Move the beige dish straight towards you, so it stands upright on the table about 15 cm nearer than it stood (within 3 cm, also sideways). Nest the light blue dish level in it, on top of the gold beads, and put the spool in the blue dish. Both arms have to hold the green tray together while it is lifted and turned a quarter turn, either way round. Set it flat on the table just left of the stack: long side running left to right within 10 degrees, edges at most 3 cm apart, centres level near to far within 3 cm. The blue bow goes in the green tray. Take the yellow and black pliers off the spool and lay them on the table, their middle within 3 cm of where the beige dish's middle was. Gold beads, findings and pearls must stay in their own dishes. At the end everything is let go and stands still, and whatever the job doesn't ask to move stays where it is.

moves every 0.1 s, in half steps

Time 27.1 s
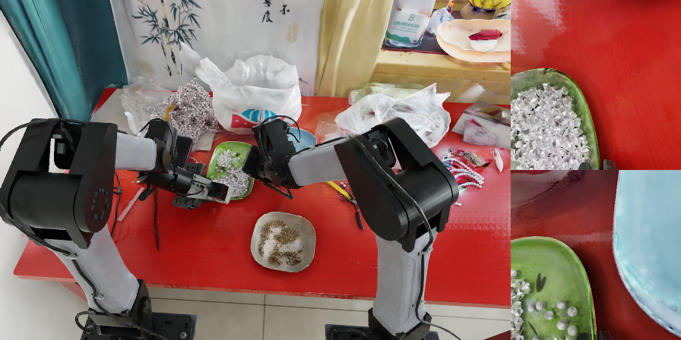C553 R498669380471572563587547487007 L478668355566574512471540413008

R504506494497500499492 L494504496497498504490
R502504495498500501494 L494508492495498504494
R502504495498500501494 L494508492495498504494
R502504495498500501494 L494508492495498504493
R502504495 L494508492495498504494
R499504494 L494508492495498504494
R500504496 L494508492495498504494
R502504495 L494508492495498504494
R502504495 L494508492495498504494
R502504495 L494508492495498504494
R500504496 L494508492495498504494
R500504496 L494508492495498504494
R500504496 L494508492495498504494
R500504496 L494508492495498504494
R500504496 L494508492495498504494
R500504496 L494508492495498504494
R500504496 L494508492495498504494
R500504496 L494508492495498504494
R500504496 L494508492495498504494
R500490496497498499494 L496488495499496503494
R500474496497496499494 L499470498500494500494
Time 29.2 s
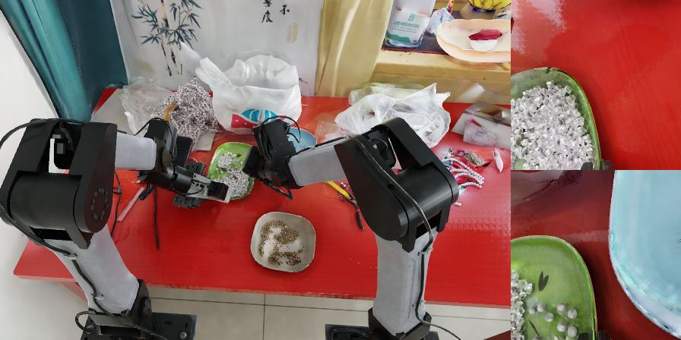C553 R499669380471572563588546487007 L478668356566574513471540413007

R496454491497492499494 L498450492500490500494
R492434488499488498494 L499432485500488500494
R489434490500478500494 L507438477500478500494
R487442495502468499494 L517452474502470499494
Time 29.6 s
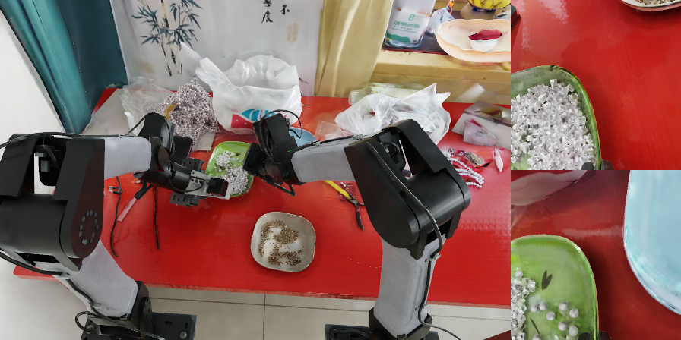C553 R498665378469573560588547489006 L478662354564575516474540412006

R481460491502456499494 L524470467501458497494
R477462493506448499494 L532476469503450496494
R472456498512444501494 L535474475506446495494
R469450504515442504494 L536472483510442493494
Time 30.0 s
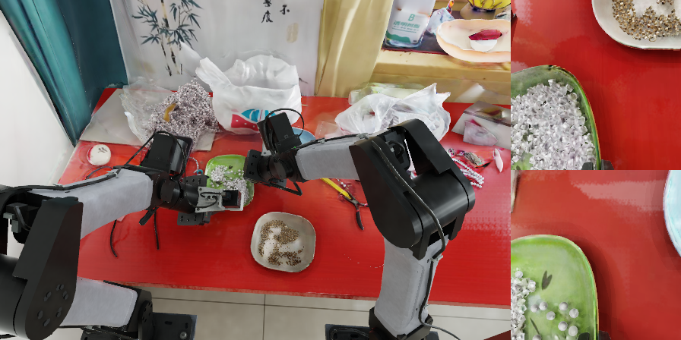C553 R495667372457577547588546505006 L481662344557578525493536407006

R464448504518440505494 L535474490512440492494
R460448504519438507494 L532474494512438492494
R454450502517438508494 L530476497512438492494
R449454500516436510494 L525478497512436492494
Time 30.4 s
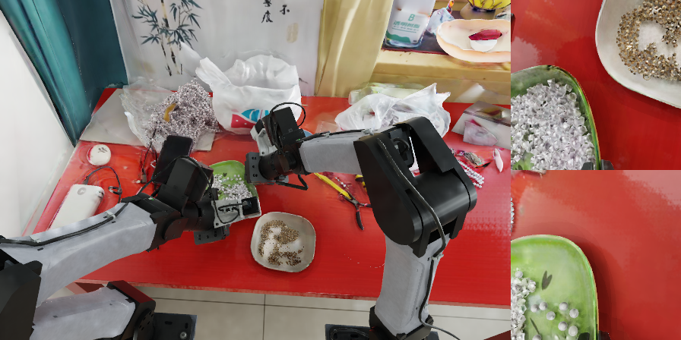C553 R493665369447577535585546527006 L486661338547578540516538409006

R445458495512436512494 L522480499512434492494
R442460490510434513494 L521480497511434490494
R442458485511434515494 L520480500511434490494
R441458479509434515494 L518480500511434490494
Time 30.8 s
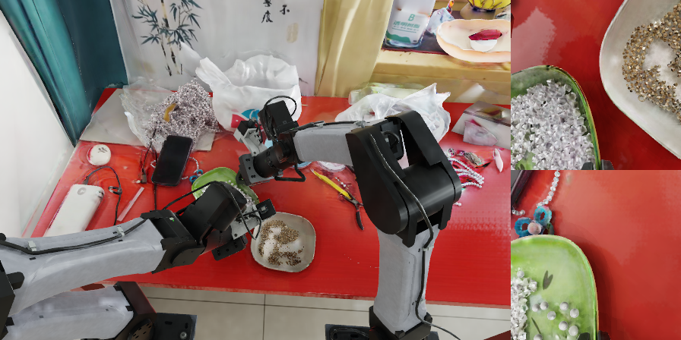C553 R488665365438577516571546553006 L490662334531577555543541419006

R443462474509436515495 L519480502509434491494
R440460471509434515495 L515478504509432491494
R439460465508434516495 L513476505509432491494
R438462458505434515495 L511476504509432491494
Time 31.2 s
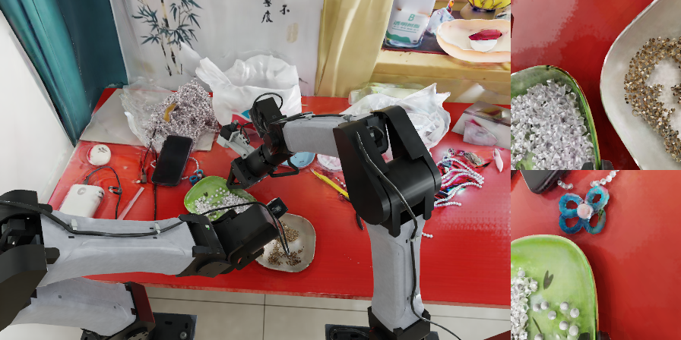C553 R482665361435576499553547571006 L493662332512577563563543435006

R439464451502434514495 L508478503509434491494
R442466448501436515495 L506478504510434489494
R444466442500436513495 L506478504510436489494
R446466437498436514495 L505480502510436489494
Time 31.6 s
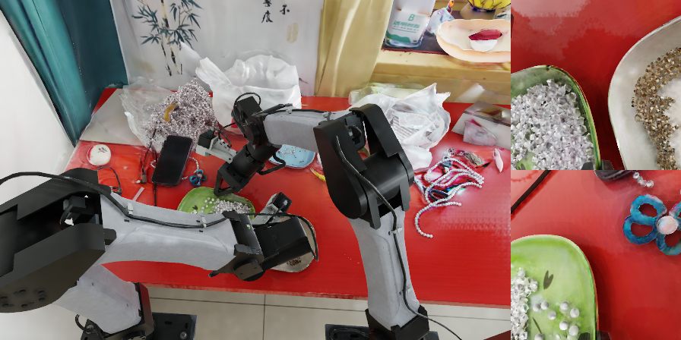C553 R475665355438576481530546583006 L494663330493576565579544457006

R453468438496440515495 L504480505511440490494
R458472440495444513495 L503484507511444490494
R466478447493454514495 L503488507511456490494
R474482455493464512495 L502492508511464490494
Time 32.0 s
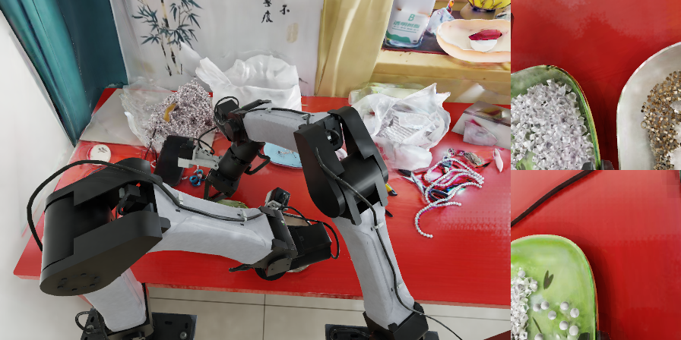C553 R470666349444576467510545589006 L494663330478575562587544477006

R481488465491476513495 L502500508511476490494
R487492473492484515495 L504504509509484491494
R491494480492488515495 L505506511509490491494
R493494481493490512495 L505504511509492491494
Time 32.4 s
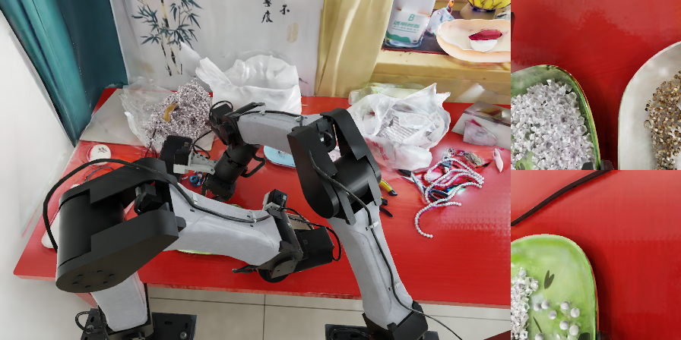C553 R468667347445575464504545589006 L494665329475575561588544482006

R493500481493492512495 L507508510509492491494
R495506480492492511495 L507514510509492491494
R497512479489492510495 L507518510509494491494
R500516480490492507495 L509522509506494490494
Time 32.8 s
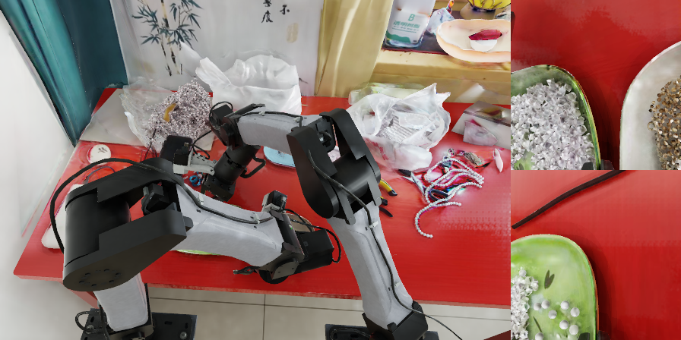C553 R467667347443574464502545589006 L493666329473574562587546483006

R501516479489494505495 L509518509506494490494
R506514480490494502495 L513514509506494489494
R508514479489494501495 L515512508505496487494
R509514481491494500495 L515512508505496487494
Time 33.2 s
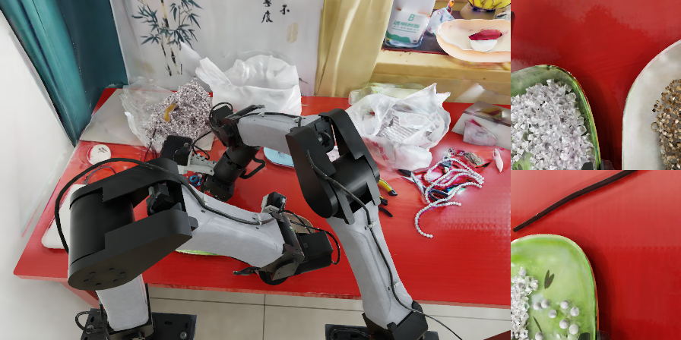C553 R467668347442573463501545589006 L492667330472573562587547483006

R509514481491494500495 L515512508505496487494
R509514481491496500495 L515510508505496487494
R509514481491496500495 L515510508505496487494
R509514481491494500495 L515510508505496487494
R509514481491494500495 L515510508505496487494
R509512481490494498495 L515510508505496487494
R509512481490496498495 L515510508505496487494
R509512481490496498495 L515508508505496487494
R509512481491496500495 L515508508505496487494
R509512481490496498495 L517508508505496487494
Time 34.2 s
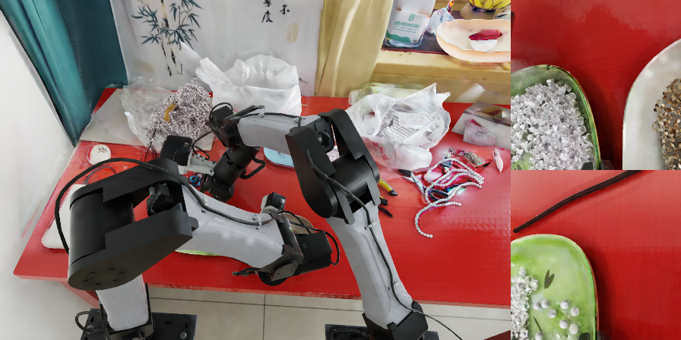C553 R466668347442572463500546589006 L492667330472573562587547483006

R510514480490496498495 L517508508505496487494
R510512480490496498495 L517508508505496487494
R510512480490496498495 L517508508505496487494
R510512480490496498495 L517508508505496487494
R510512480490496498495 L517508508505496487494
R510512480490496498495 L517508508505496487494
R509512482491496500495 L517508508505496487494
R508512483493496499495 L517508508505496487494
R508512483493496499495 L517506508505496487494
R508512483492496497495 L517506508505496487494
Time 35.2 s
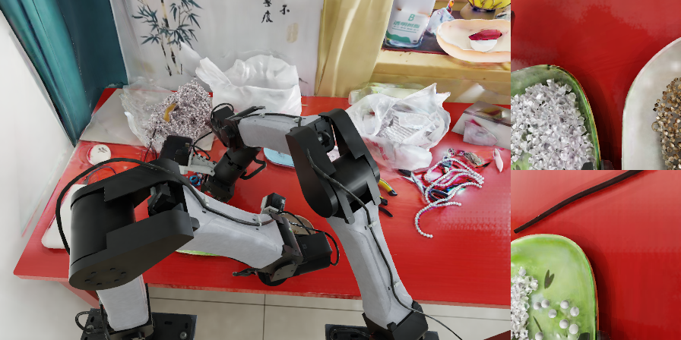C553 R466668347441572463500546589006 L492668330472573562587547483006

R508510483492496497495 L515506508505496487494
R506506489495498498495 L511504506504496489494
R504502494497500499495 L509502505502498495494
R504502494 L504500503501498497494
R503502492 L500498500500500500494
R504502494 L501498502500500500514
R504502494 L501498502500500500511
R504502494 L501498502502500499508
R502502495 L496494506
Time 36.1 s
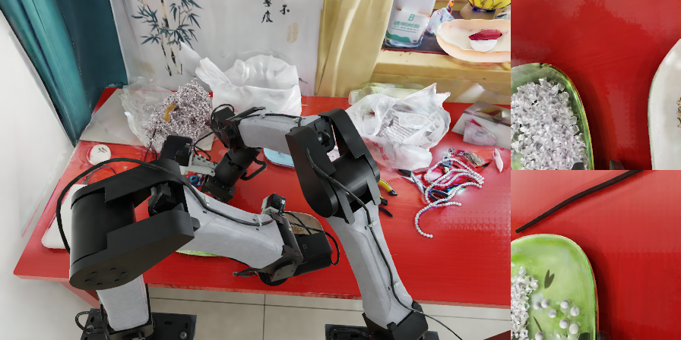C553 R466668347440571462500547588006 L493669329473575561588545483017

R503502496 L496492506506500504500
R503500496 L496492506506500504500
R503500496 L495474504506500504500
R503500496 L495456503504500505500
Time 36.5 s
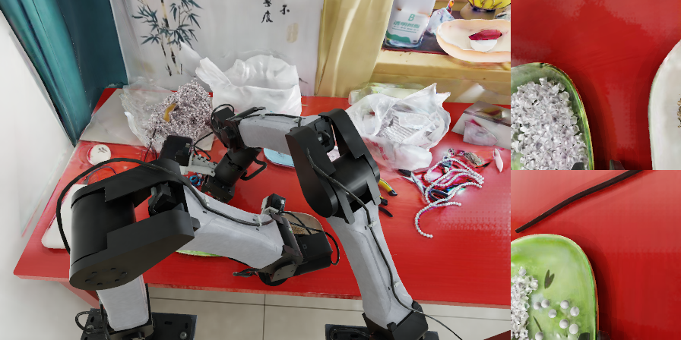C553 R466668347440571462500547588006 L493669329473575560588545483017

R503500496499500498528 L482444495504502505500
R503500496499500498528 L469432490506502504500
R501482502499500498520 L453430485508502503500
R500460509 L433442481508500507500
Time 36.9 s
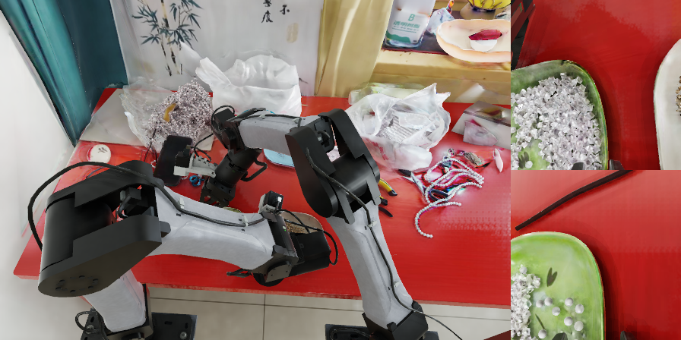C553 R467668346441571462500548588033 L492663326477576561589541483017

R504436518502500499509 L414458481506500513500
R507412528503500501509 L409464485504500514500
R524422533514502491505 L412462497502494504540
R543438531522506481500 L418458503497488493540
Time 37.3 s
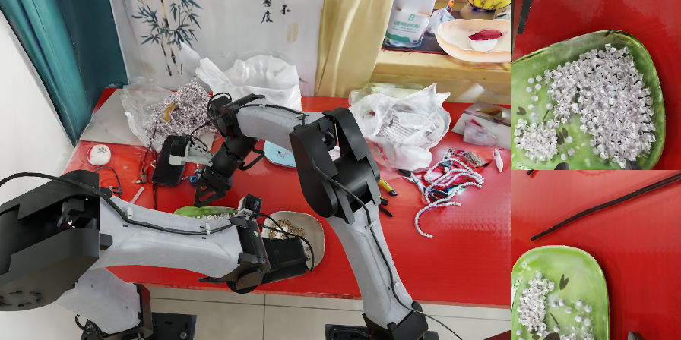C553 R466662349443573463500545589042 L481661323477577559591539484046

R571456533530510470500 L412456515491482485534
R584448542540512468500 L402458522486480480514
R592442550546514465500 L403462528482482480507
R594446553547516464500 L410468529479486479500
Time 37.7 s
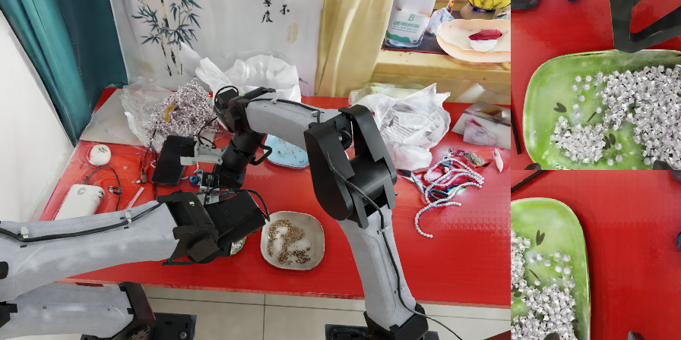C553 R477661352455586476509531595042 L468655328483585551598520499069

R593454556549516464500 L430476535477490480500
R593460558550516465500 L448482540476492478500
R592458565553516466500 L473482546480488481500
R591454570555516467500 L495474560484482481500
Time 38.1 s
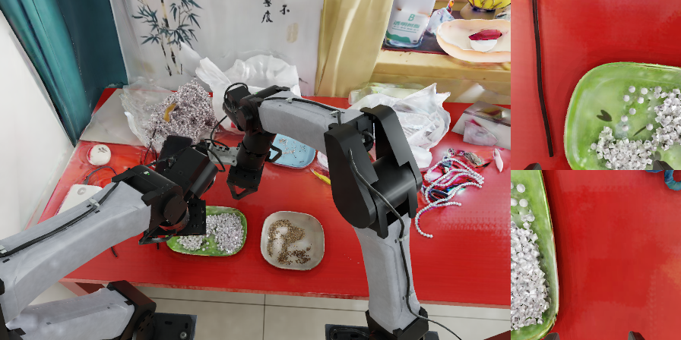C553 R490661355473596493517512598042 L458656333486593534599510513069

R590448573559516466500 L510470573487476482500
R590446573559516466500 L508472578490468483500
R590446573559516466500 L508474582491464485500
R590446575559514466500 L508478582489458485500
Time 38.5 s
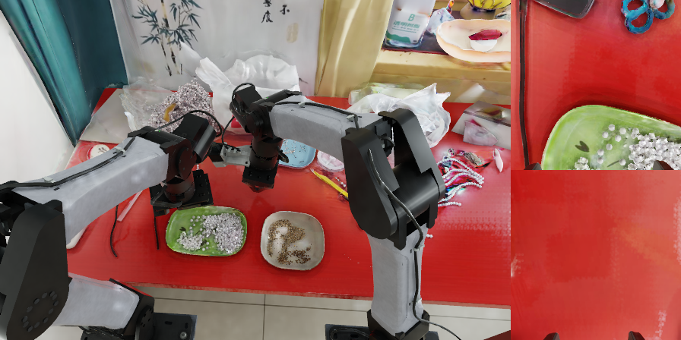C553 R502660361491599513521489597042 L460656345490597522596504528069

R585448573560514467500 L506480583487454486500
R578448572562514467500 L504482578484452485500
R568454570554514474500 L500484571482452486500
R560458571547512482500 L499484564479452488500
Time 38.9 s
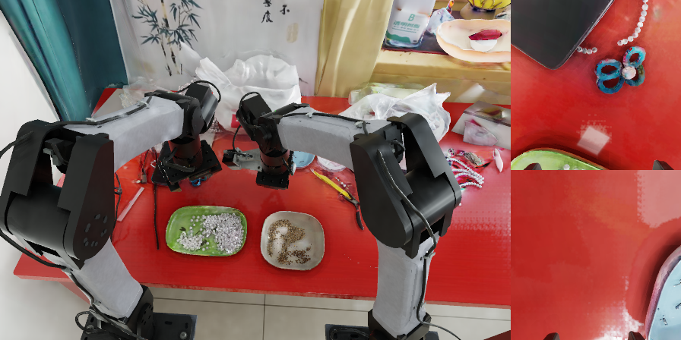C553 R512662365507595530519469593042 L464656360495599513587498549069

R545470567538510491500 L497488555477452489500
R534478563531508496500 L495492542475452490500
R521472554527506501500 L490490516480464494500
R513470542522506501500 L487494506483474497500
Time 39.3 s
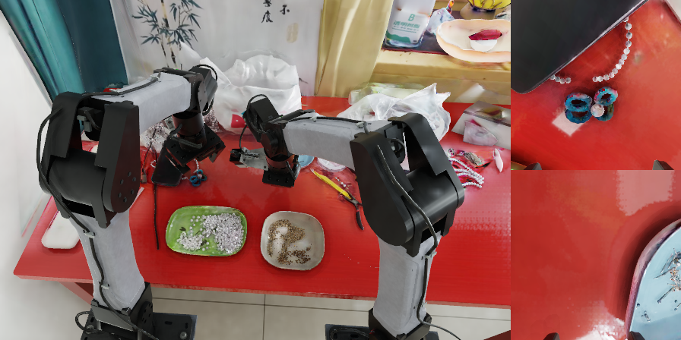C553 R516663370510592537519461590042 L466658369500600504575497566069

R512468534518506500500 L486496502487484500500
R512470530515506499500 L485500509489486501500
R513470527513506500500 L484496508493490503500
R513470527513506500500 L483496501495494504500
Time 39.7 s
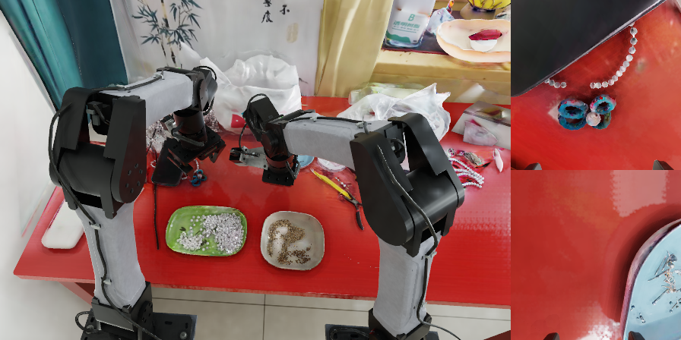C553 R516663371510592539519460590042 L466660370501600500571499570069

R513470527513506500500 L482494500495496504500
R513470527513506500500 L483500501497496504500
R513470527513506500500 L481504502497498504500
R512472525513506500500 L481508502
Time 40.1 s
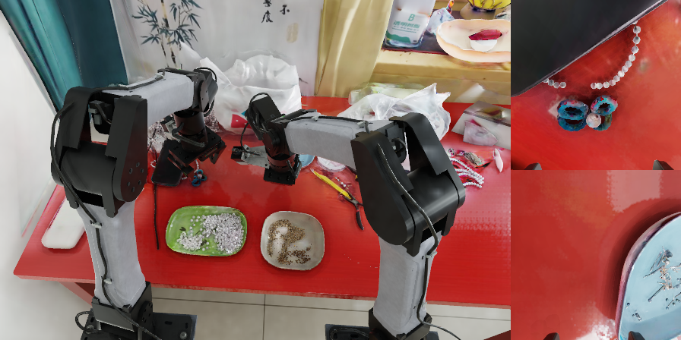C553 R517663372511591540520459589042 L466661370502600499571499570069

R505472520512504501500 L482508504
R500476513510502502500 L481506502
R496476511508502503500 L480504500498498505500
R498478510507502501500 L480502500498498505500
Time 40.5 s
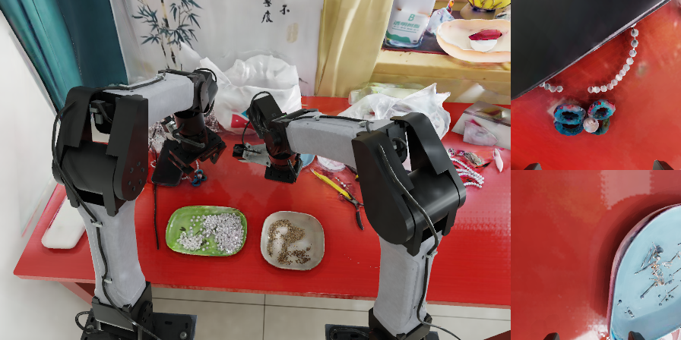C553 R518662373512590541521457588042 L466662370502600500571499570069

R497478508507502501500 L480500500498498505500
R497478508505500502500 L480500500498498505500
R495478509506500504500 L480498500498498505500
R495478509506500504500 L480498500498498505500
R495478509506500504500 L480498500498498505500
R494478507506500504500 L480498500498498505500
R495478509506500504500 L480498500498498505500
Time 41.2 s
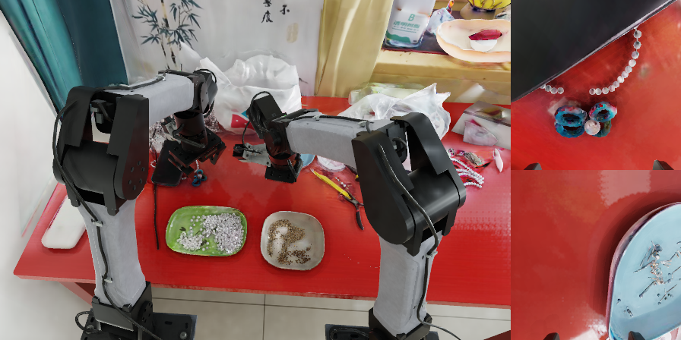C553 R518662373512590541521457588042 L466662370502600499571499571069

R495478509506500504500 L484496499
R494478507506500504500 L488496499
R495478509506502504500 L493494499
R494478507506502504500 L493494499
R495478509506502504500 L493494499
R495478509506500504500 L493494499
R495478509506500504500 L493494499
R494478507506500504500 L493494499
R494478507506502504500 L493494499
R494478507506502504500 L495494498
R494478507506500504500 L493494499
R495478509506500504500 L495494498
R494478507506500504500 L495494498
R494478507506502504500 L495494498
R494478507506502504500 L495494498
R494478507506500504500 L493500499
R494478507506500504500 L489504501
R495478509506500504500 L489508501
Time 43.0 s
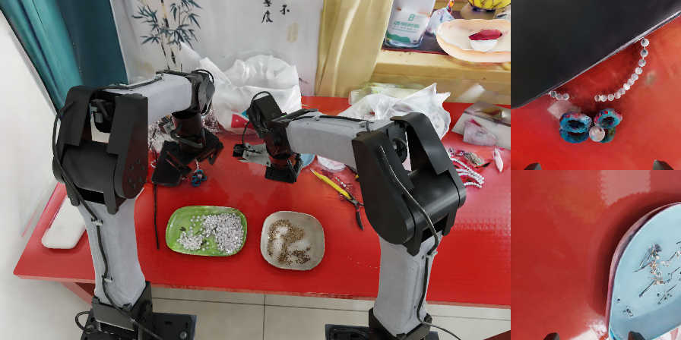C553 R518662373512590541520457588042 L465663371502600499570500572069

R494480507506502504500 L489514501
R494478507506502504500 L491516500
R495478509506502504500 L494518501
R494478507506500504500 L494522501
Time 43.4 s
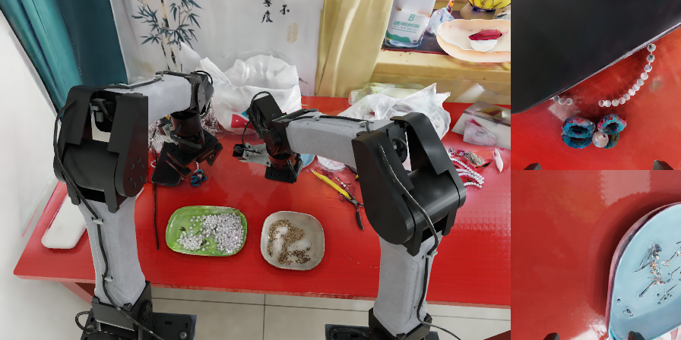C553 R518662373512590541520457588042 L464664370502600498569501572069

R494478507506500504500 L494526501
R494478507506500504500 L494528501
R494478507506502504500 L495528503
R495478509506502504500 L495528504
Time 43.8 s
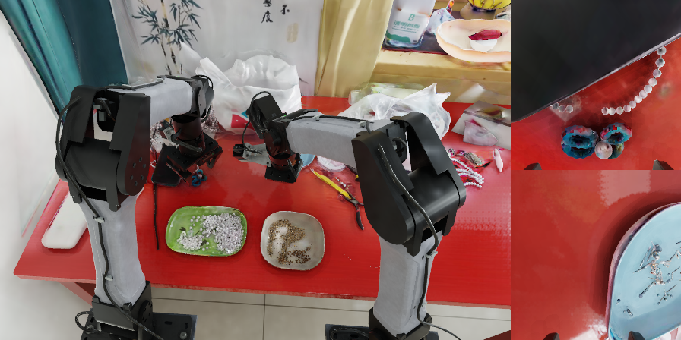C553 R518662373512590541520457588042 L464667370501600497569501572069

R494480507506500504500 L495526504505502502500
R494480507506500504500 L495526503
R494480507506500504500 L495528504
R496480506505500502500 L496524506
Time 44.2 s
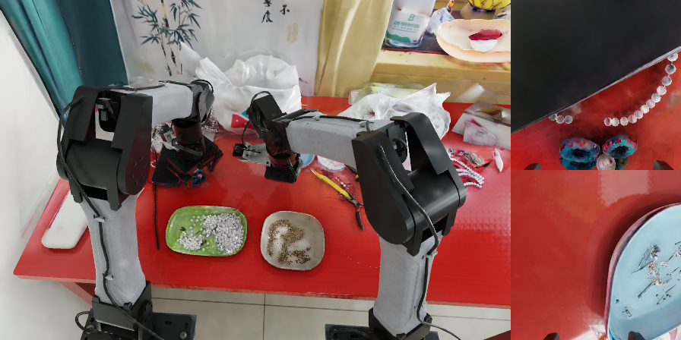C553 R518662373512590542521457588042 L464669370501600497569501572069

R496480506 L496526506
R496480506 L495528504
R496482506 L495526503
R496482506 L495528503
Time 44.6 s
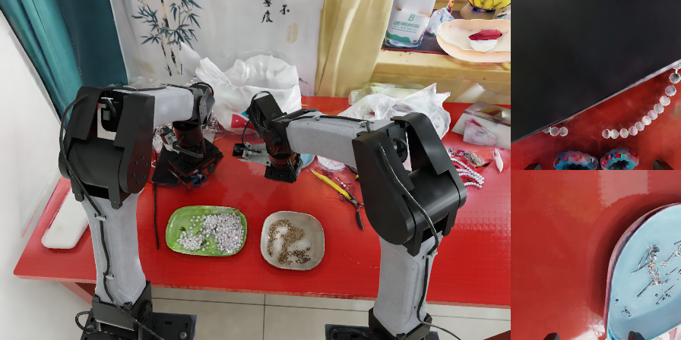C553 R518662373512590542521457588042 L464671370502600498569501572069

R496482506 L500500500500500500500
R496482506 L500500500
R496482506 L501498502
R496482506
R497486504
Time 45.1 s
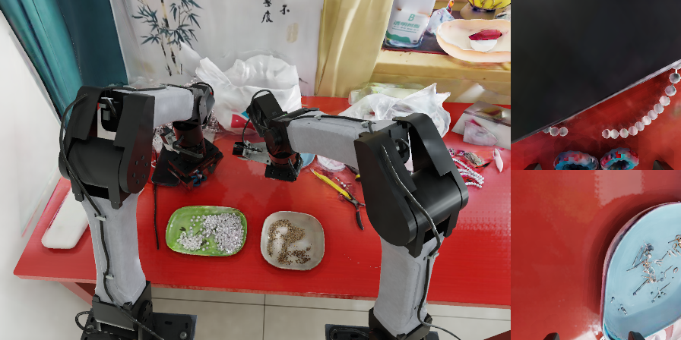C553 R518661374512590543521456587042 L464671370502600498569501572069

R497490504
R498494501
R498496501
R498496501
R498496501 L501500502502500499460
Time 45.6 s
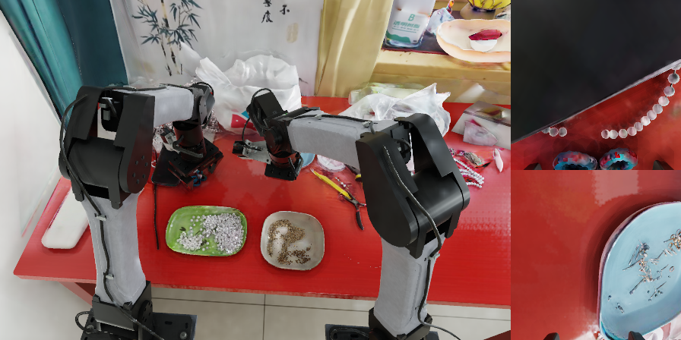C553 R518660374511589543521455587042 L464671370502600498569501572060

L500500500500500500460
R498496501 L500500500500500500460
L500500500500500500460
L500500500500500500460
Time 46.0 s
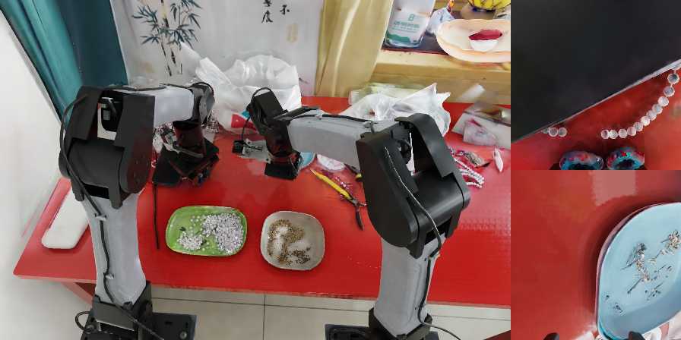C553 R517660374511589544521455587042 L464671370502600498569501572041

L500500500500500500460
L500482500
L501464497
L501438484
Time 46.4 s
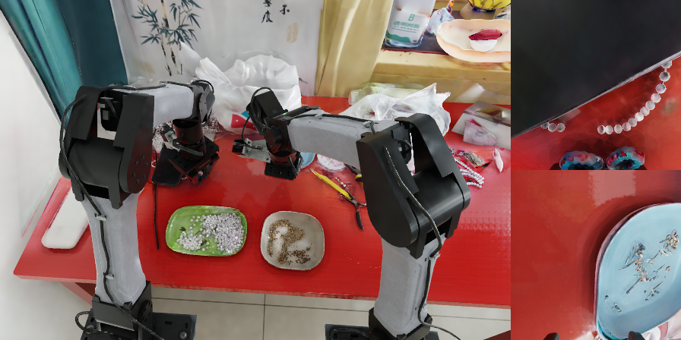C553 R517660374511589544521455587042 L464670371502600497569501572041

L501420469500496500490
L498424439502482499490
L498430421506468499490
L497452428504470500490
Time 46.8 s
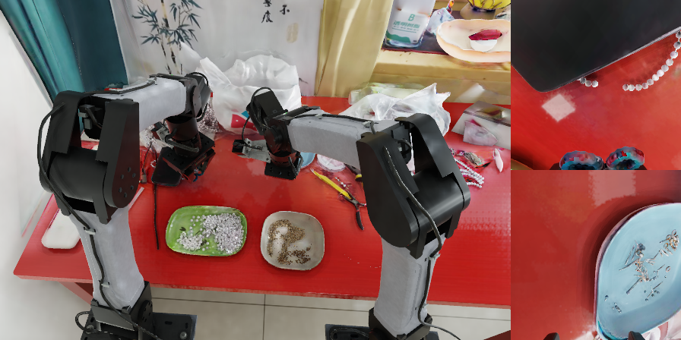C553 R517660374511589544521455587042 L463661365502600499563500578041

L498478415498468501490
L498494412498466501490
L498496410501466502490
L499490419507462501490
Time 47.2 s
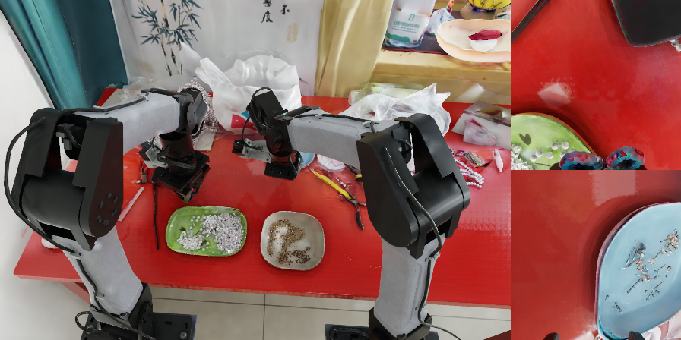C553 R517660374511589544521455587042 L462660351501600495550504587041

L500490425509460500490
L500496434509464500490
L500506449509468500490
L502514462511472499490
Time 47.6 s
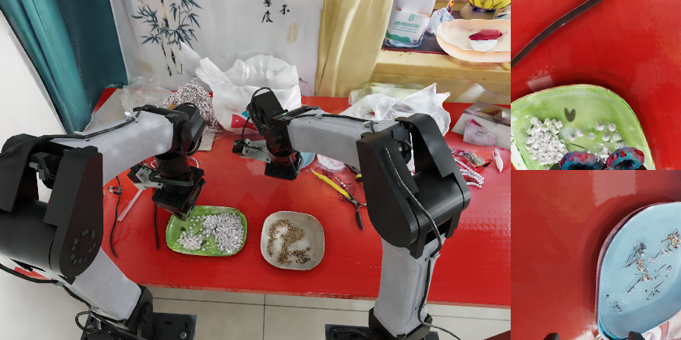C553 R517660374511589544521455587042 L461660340501600495535505594041

L502514477511480499490
L503518488511488499490
L505520497513494499490
L505524497511496499490
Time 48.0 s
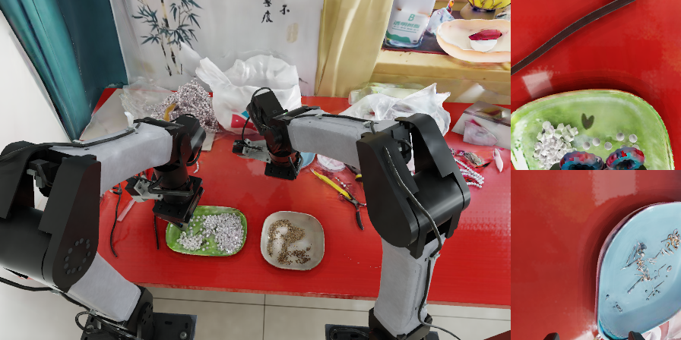C553 R517660374511589544521455587042 L461664337501600495529505596041

L505520497511498499490
L506516504511500499490
L504518503511500499490
L504520503509500500490
